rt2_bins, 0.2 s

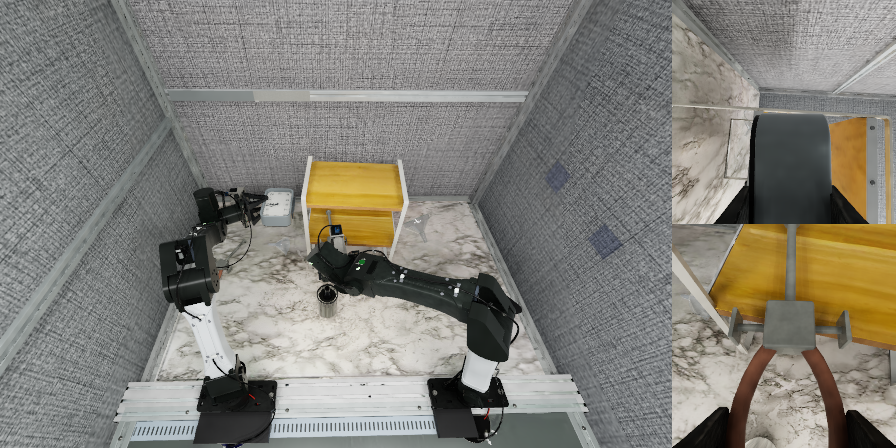R 316 42 192, 75 9 -66, 14 -99 2, 71. L 526 277 210, 51 -86 -8, 8 -5 100, 46. Camera -135 58 882, 65 -2 -76, -1 -100 1

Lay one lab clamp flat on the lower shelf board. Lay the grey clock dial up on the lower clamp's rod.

0 128 128 129 128 128 128 171 130 125 129 124 129 124 255
